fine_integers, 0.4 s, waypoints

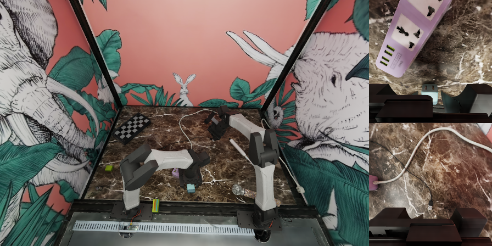R 445 -131 45, 20 37 -91, 87 -49 -1, 38. L 126 24 21, -1 0 -100, 20 -98 0, 63. Camera -134 48 852, 65 4 -76, 7 -100 1
44540,-13111,4479,-24797,-14455,-5359,3752,12563,2389,2083,31229,3078,-107,6321

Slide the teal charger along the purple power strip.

44548,-13114,4875,-24777,-14458,-5514,3712,12533,2388,2090,31166,3071,-100,915
